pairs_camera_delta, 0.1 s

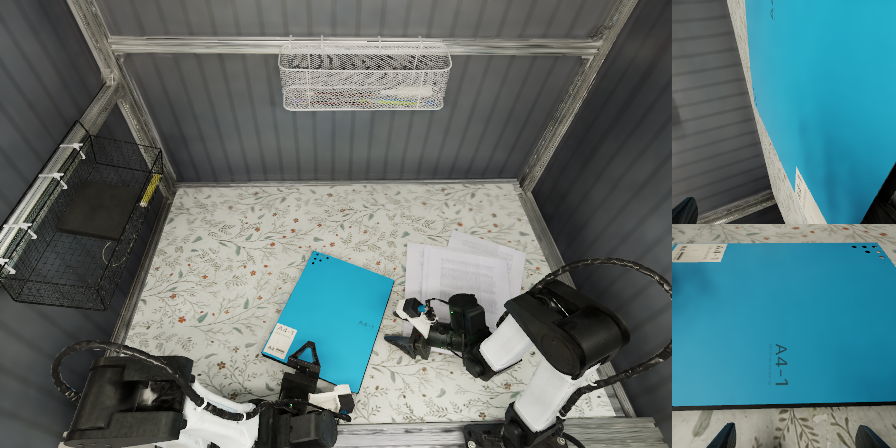R 138 245 889, -84 -2 54, 39 -71 58, 65. L -64 298 813, 18 -50 84, -18 83 53, 95. Camera 880, 0 -63 -78

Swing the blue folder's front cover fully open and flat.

R: rotation rx=+0.0 ry=-0.1 rz=-0.1 grip=-1 | L: position x=+5 y=-4 z=+4 rotation rx=+0.0 ry=+0.7 rz=+0.1
